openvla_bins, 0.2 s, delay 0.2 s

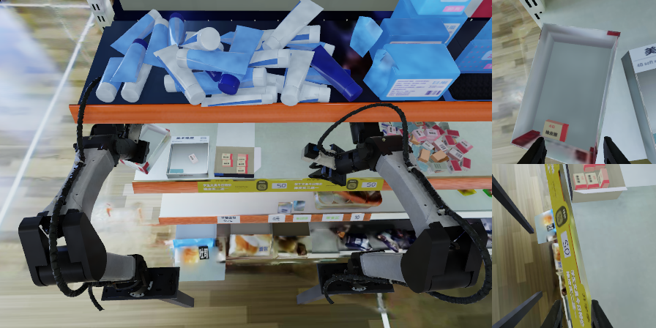R 194 21 814, -61 22 76, 18 -90 41, 27. L -329 -46 866, -2 -5 100, 97 23 3, 50. Camera 824, 1 -49 -87

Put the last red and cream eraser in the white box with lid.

128 128 128 128 128 128 75 120 132 136 114 126 132 138
